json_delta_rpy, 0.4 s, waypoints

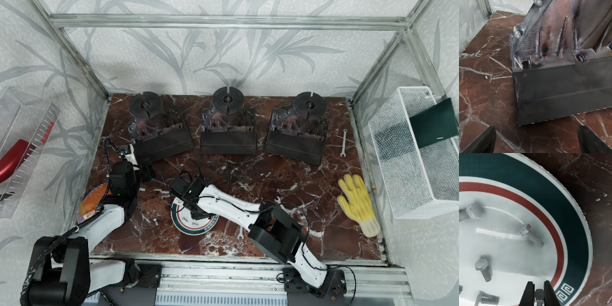R 218 57 29, 3 -5 -100, 26 -96 6, 10. L 378 321 97, 83 15 -53, 20 -98 4, 78. Camera 28 -32 927, 43 2 -90, 3 -100 -1

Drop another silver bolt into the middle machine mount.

{"right": {"position": {"x": 60.7, "y": -1.3, "z": 73.3}, "rotation": {"roll": 11.1, "pitch": -21.0, "yaw": 0.4}, "grip": 0.00}, "left": {"position": {"x": -52.6, "y": -34.5, "z": 11.9}, "rotation": {"roll": -6.6, "pitch": 16.6, "yaw": 9.9}, "grip": 0.64}}
